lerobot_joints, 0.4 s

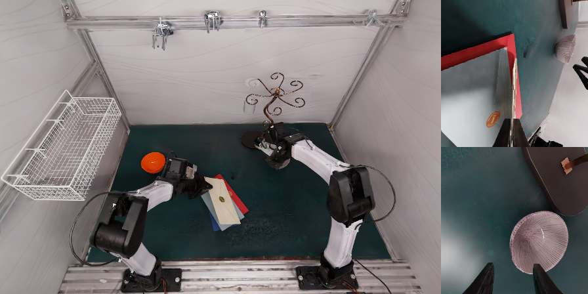R joints 20 111 90 -46 7 -30, 438 -175 102, 40 -1 -92, 68 -67 30, 42. L joints -15 93 45 -5 39 -49, 326 108 71, 28 -71 -64, 22 -60 77, 2. Camera -122 63 883, 64 0 -77, -1 -100 -1
{"right_j1.pos": 19.6, "right_j2.pos": 111.4, "right_j3.pos": 89.6, "right_j4.pos": -45.9, "right_j5.pos": 7.4, "right_j6.pos": -29.8, "right_grip.pos": 46, "left_j1.pos": -14.6, "left_j2.pos": 93.2, "left_j3.pos": 45.4, "left_j4.pos": -5.3, "left_j5.pos": 38.6, "left_j6.pos": -48.7, "left_grip.pos": 2}

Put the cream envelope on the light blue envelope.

{"right_j1.pos": 18.9, "right_j2.pos": 111.3, "right_j3.pos": 89.9, "right_j4.pos": -46.0, "right_j5.pos": 7.7, "right_j6.pos": -30.3, "right_grip.pos": 45, "left_j1.pos": -15.0, "left_j2.pos": 90.9, "left_j3.pos": 45.5, "left_j4.pos": -5.6, "left_j5.pos": 39.6, "left_j6.pos": -47.5, "left_grip.pos": 0}
